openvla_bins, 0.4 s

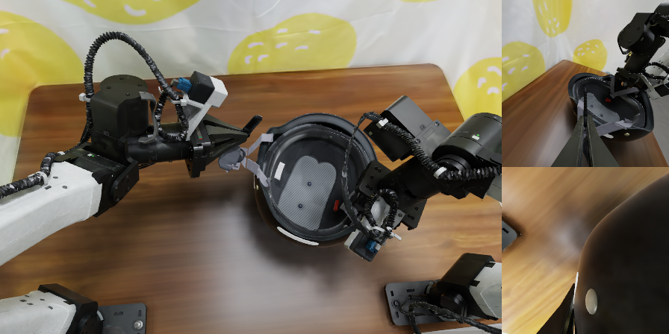R 192 75 606, -26 41 87, -81 -58 4, 26. L -19 -50 567, 92 -12 37, 33 73 -60, 5. Camera 674, 4 -43 -90

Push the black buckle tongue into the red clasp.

128 128 128 128 128 128 0 129 128 128 141 130 127 0
